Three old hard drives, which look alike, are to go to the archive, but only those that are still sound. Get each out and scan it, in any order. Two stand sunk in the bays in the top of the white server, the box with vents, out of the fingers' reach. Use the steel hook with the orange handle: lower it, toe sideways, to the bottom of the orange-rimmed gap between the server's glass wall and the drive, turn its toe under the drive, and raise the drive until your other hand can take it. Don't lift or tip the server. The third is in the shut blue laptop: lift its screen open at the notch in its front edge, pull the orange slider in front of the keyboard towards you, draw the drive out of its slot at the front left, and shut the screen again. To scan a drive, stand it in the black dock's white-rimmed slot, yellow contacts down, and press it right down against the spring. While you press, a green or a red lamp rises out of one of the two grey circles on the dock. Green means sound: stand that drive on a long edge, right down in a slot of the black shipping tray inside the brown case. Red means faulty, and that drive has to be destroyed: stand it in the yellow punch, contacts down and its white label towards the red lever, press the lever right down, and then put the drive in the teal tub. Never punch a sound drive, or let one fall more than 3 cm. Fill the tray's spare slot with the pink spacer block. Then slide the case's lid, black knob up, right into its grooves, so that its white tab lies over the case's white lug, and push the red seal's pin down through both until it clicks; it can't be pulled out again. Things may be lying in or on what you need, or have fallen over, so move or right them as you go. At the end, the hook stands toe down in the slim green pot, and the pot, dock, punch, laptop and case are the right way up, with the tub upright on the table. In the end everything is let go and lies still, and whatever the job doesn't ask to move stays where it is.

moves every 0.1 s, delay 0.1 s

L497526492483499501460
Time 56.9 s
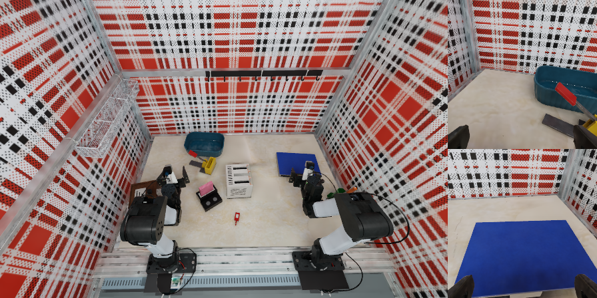C550 R600694381515524596599495485091 L437685377480504598598494520091

L493552484465499503460
L488547475457498503466
L483535469454498504486
L480518466453498503493
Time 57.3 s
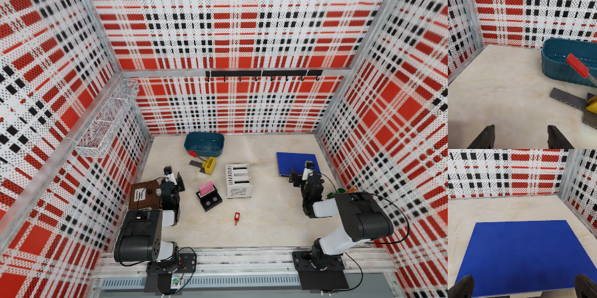C550 R600694381515524596599495485091 L435692374479524595598498522046

L479512461450499501500
L478515455444499497500
L479515450441500494500
L480514447440500490500
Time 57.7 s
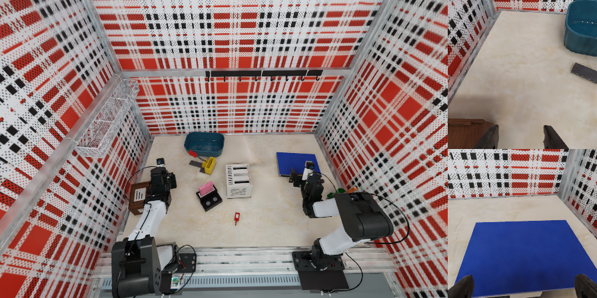C550 R600694381515524596599495485091 L426687368473559576596509526039

L483515445441501486500
L484513448445500483500
L485507452450500481500
L487503461459499481500
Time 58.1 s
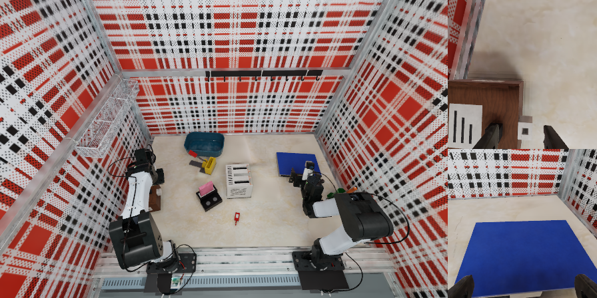C550 R600694381515524596599495485091 L415687361480591536596511525039

L489500467466499482500
L494500473475500485500
L497499479482500488500
L502498482488501492500
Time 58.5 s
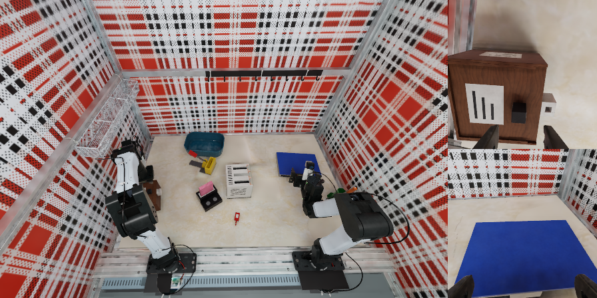C550 R600694381515524596599495485091 L408687356492599508596505527039

L505497486492501494500
L506497489495502496500
L505497491496501497500
L504498493497501497500
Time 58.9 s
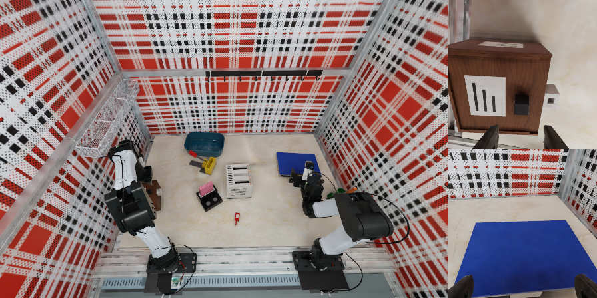C550 R600694381515524596599495485091 L408687354496600503596503527039

L503498494497501497500
L503498495498501498500
L501499497
L501500498
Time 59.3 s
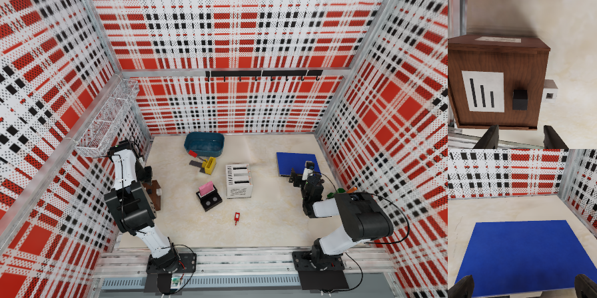C550 R600694381515524596599495485091 L409687353498600501597502526039

hold
hold
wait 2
L497510504502503501500
L495521508504506502500
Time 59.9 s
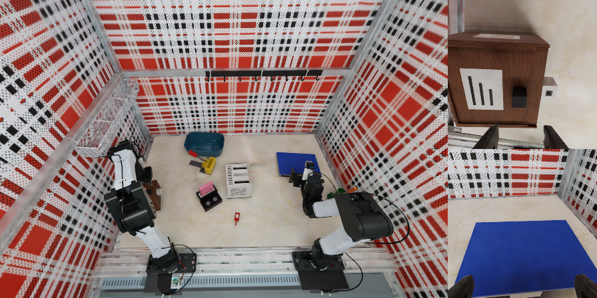C550 R600694381515524596599495485091 L409687353498600500597502526039

L496532505503505501500
L499537502501504500500
L503530502
L506524503501500500500
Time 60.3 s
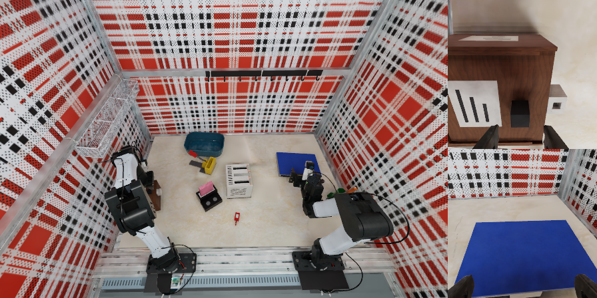C550 R600694381515524596599495485091 L409695352499600499598501521039

L511515505
L516509507
L524506508
L529505507
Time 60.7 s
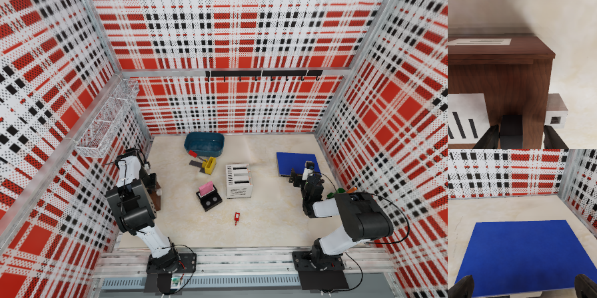C550 R600694381515524596599495485091 L410699352499600499598501521039

L531504505
L531502504501497500500
L522500503502496500500
L519498503502496500500
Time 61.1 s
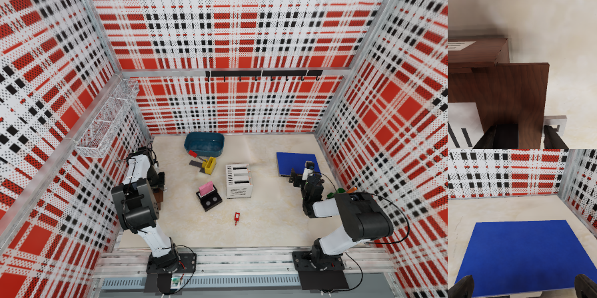C550 R600694381515524596599495485091 L420701355499600498598501519039

L518499502502497500500
L520499502502498500500
L518499501
L515499500
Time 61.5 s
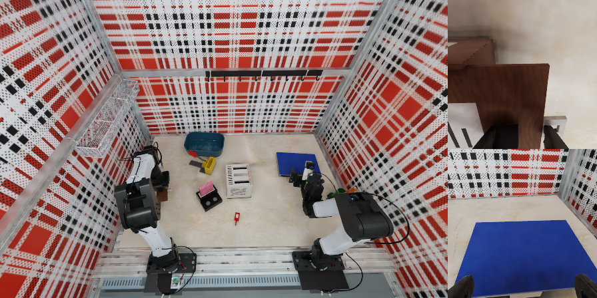C550 R600694381515524596599495485091 L425701356499600498598501520039

L514499500502499500500
L514499500
L514499500
L514499500502500500500
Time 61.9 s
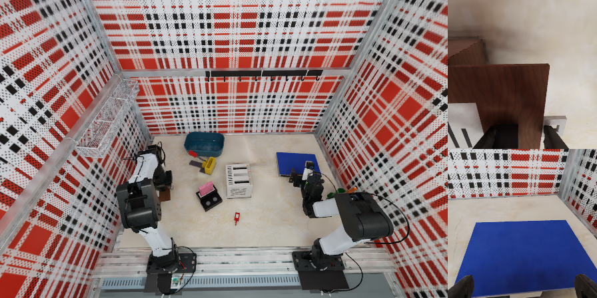C550 R600694381515524596599495485091 L428701357499600498598501520039

L511499499
L509499499
L506498498
L506498498
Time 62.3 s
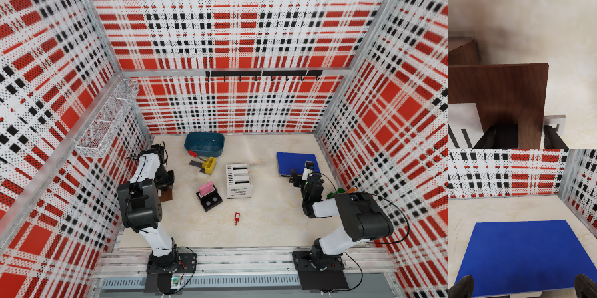C550 R600694381515524596599495485091 L429701357499600498598501519039

L506498498
L506498498
L504499499
L502499500501500500461
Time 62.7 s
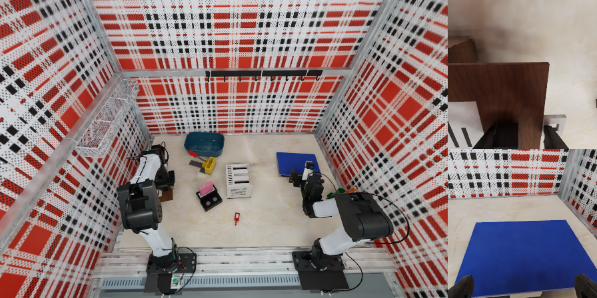C550 R600694381515524596599495485091 L431700357499600499598501519039

L500500500501500500461
L500500500501500501484
L500501500500500500484
L500501500500500500484
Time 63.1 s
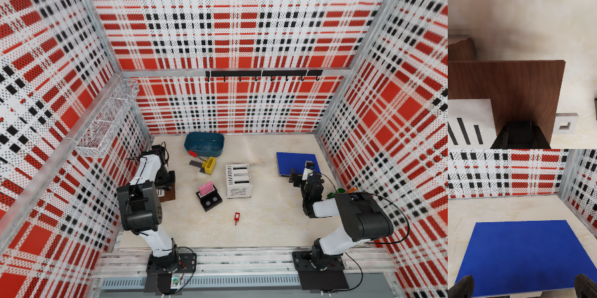C550 R600694381515524596599495485091 L431700357499600500598501520018

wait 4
L504501501
L507501502500499500490
L511501503
L513501503
L514501504
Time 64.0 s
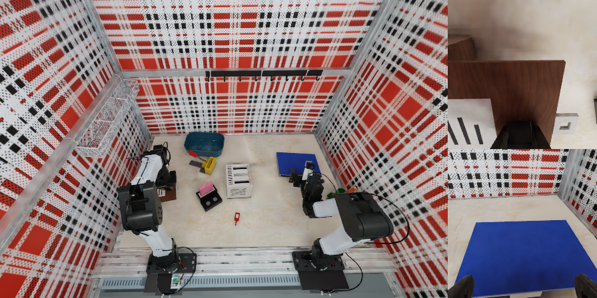C550 R600694381515524596599495485091 L432700357497600500598502519018

L515501503500498498490
L518500503499498498490
L519500502498497498490
L521496502498498498490
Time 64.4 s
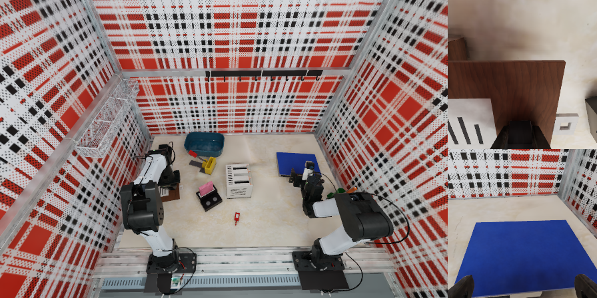C550 R600694381515524596599495485091 L437700357497600500598503520018

L521492503498498498490
L518487507500499499490
L515484508500500499490
L508489505
